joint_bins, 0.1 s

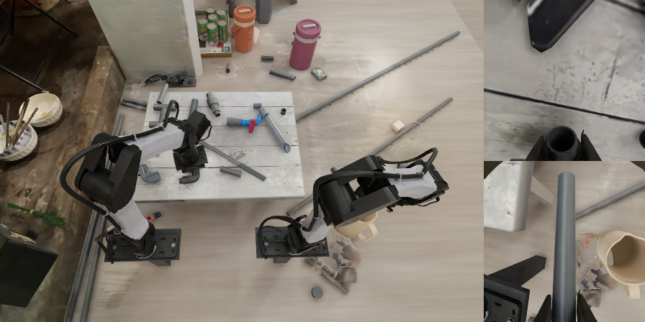R joints -75 91 62 -74 -22 -83, 117 -420 376, 31 29 -91, 14 -96 -26, 21. L joints -29 97 58 -48 1 -44, 253 89 314, 4 -4 -100, 27 -96 5, 29. Camera -178 -49 1177, 47 -3 -88, -3 -100 2

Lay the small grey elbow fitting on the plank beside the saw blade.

123 134 130 132 132 134 23 128 128 125 129 128 128 45
